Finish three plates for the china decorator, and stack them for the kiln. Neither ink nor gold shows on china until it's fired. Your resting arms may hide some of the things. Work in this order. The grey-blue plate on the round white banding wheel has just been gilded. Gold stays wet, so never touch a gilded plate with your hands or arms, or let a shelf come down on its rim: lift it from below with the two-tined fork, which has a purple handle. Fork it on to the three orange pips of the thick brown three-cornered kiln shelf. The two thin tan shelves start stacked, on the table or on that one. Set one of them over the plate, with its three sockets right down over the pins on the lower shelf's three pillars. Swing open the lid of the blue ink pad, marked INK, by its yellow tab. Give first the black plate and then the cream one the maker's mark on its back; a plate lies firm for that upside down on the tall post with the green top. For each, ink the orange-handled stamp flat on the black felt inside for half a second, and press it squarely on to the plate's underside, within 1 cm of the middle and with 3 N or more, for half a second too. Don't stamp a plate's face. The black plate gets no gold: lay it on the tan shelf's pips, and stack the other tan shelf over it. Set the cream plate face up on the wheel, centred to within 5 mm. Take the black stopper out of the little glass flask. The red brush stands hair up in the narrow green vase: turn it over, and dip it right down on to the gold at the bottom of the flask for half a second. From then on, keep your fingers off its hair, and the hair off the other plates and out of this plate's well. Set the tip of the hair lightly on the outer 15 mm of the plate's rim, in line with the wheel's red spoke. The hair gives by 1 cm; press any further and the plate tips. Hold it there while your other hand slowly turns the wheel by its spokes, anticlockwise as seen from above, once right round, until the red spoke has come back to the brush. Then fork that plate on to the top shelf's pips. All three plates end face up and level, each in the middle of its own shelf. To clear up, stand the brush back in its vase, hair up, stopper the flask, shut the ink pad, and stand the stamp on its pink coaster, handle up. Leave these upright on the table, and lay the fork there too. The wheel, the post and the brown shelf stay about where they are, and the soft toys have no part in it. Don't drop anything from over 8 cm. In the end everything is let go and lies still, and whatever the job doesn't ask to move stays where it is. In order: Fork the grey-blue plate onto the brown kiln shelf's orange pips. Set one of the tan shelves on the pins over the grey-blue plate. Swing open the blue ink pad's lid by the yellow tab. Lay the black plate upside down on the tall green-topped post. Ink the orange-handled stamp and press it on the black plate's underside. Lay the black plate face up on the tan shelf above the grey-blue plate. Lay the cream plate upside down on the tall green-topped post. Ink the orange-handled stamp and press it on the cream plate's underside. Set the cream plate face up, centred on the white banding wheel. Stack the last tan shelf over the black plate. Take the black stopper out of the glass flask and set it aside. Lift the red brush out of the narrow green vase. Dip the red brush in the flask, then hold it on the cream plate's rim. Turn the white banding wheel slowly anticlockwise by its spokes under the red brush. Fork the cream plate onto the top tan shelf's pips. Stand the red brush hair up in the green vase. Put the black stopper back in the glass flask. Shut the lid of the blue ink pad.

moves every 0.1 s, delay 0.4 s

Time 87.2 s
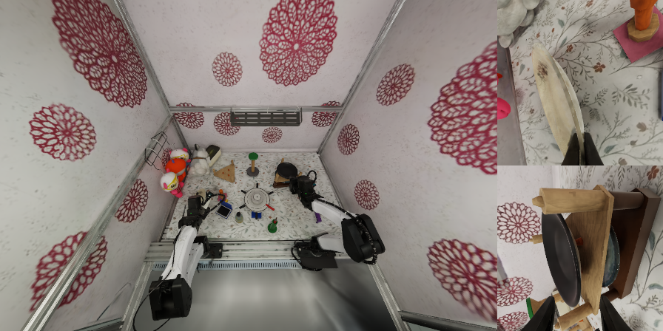C550 R568691381487550586509587451041 L426705342484575564583545467004

L500471521512495487496
L498464528515492482496
L498458534517491478496
L508445545521489469496
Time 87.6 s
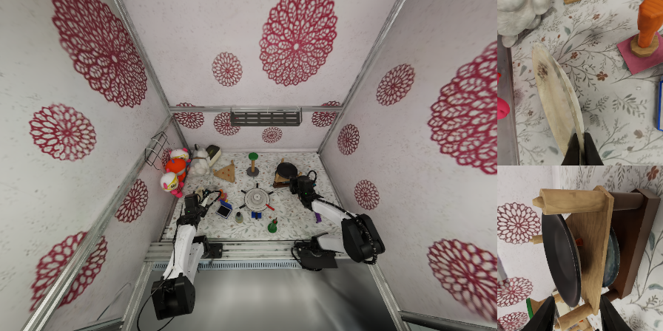C550 R568691381487550586509587451041 L426701344489574566588538472004

L519434554524488462496
L536427556525489456496
L549423554525491453496
L556422550525493451496
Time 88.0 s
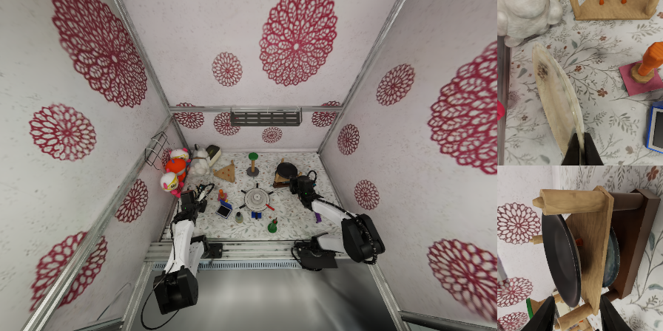C550 R568691381487550586509587451041 L426696350496572570597521484004

L555419549525493451496
L551418549526492450496
L549415550527492450496
L545413549528492451496
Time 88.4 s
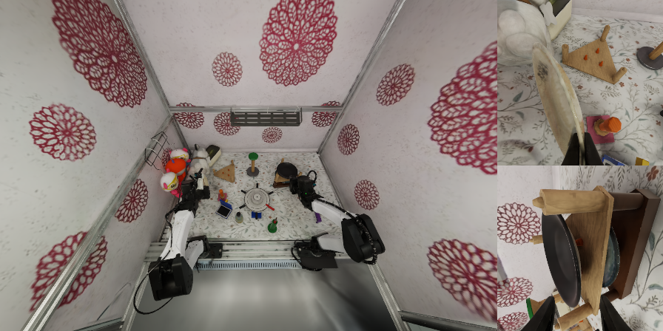C550 R568691381487550586509587451041 L438682364515558580598481495004

L541410548529492451496
L540412546528492450496
L540416544527492450496
L544429542522493450496
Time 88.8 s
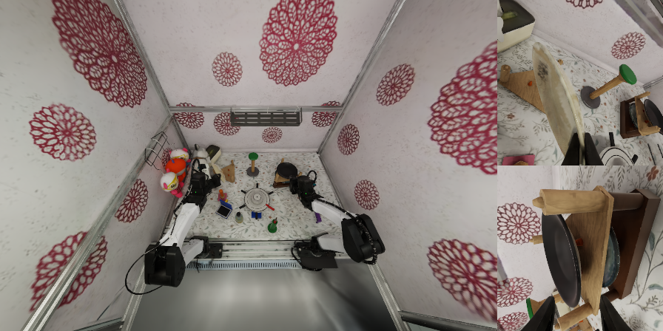C550 R568691381487550586509587451041 L458668378534536587579438495004

L546441540517495451496
L547459536512496455496
L548474533507498459496
L537488524506498468496
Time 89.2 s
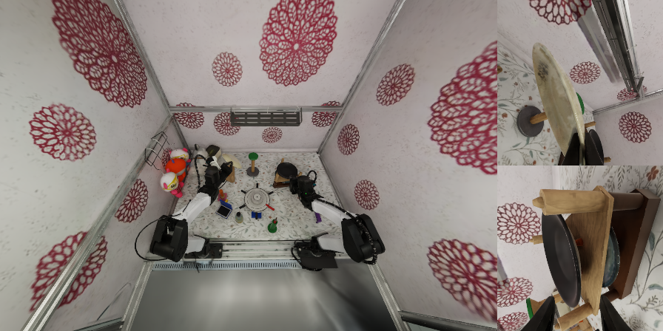C550 R568691381487550586509587451041 L476657393539510591545411490004

L527497517506498476496
L509500509506497485496
L499498505508496491496
L494485502509496494496
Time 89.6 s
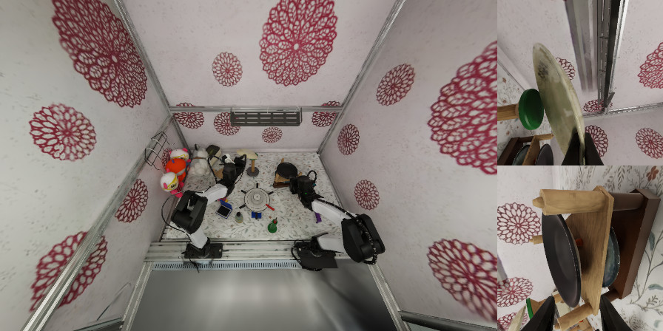C550 R568691381487550586509587451041 L497656405540496592509401491004

L494482500509497496496
L494481499508497496496
L495482499508497497496
L495484499507497497496
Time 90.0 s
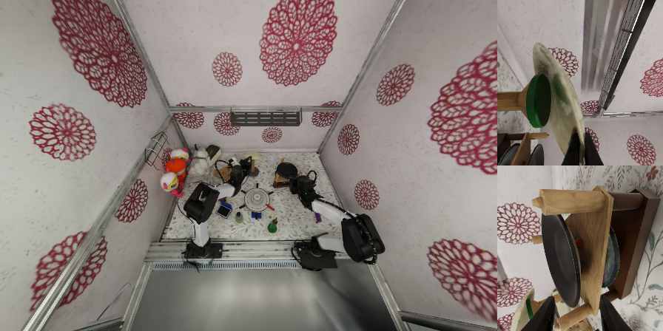C550 R568691381487550586509587451041 L503664409539494592497400494004

L495484499507497498496
L496486499506498498496
L497490499505499499496
L498494499504499500496
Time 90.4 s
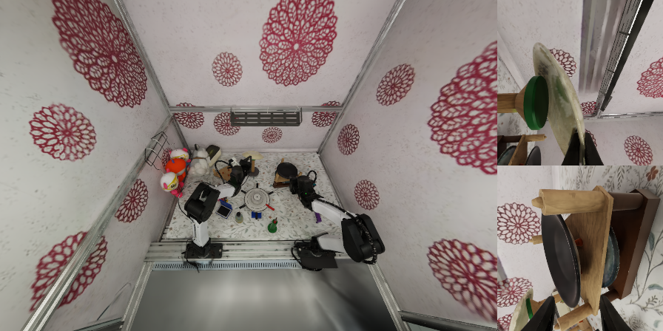C550 R568691381487550586509587451041 L503663409538492592496400493004

L499498499
hold
L500504500
L501505500
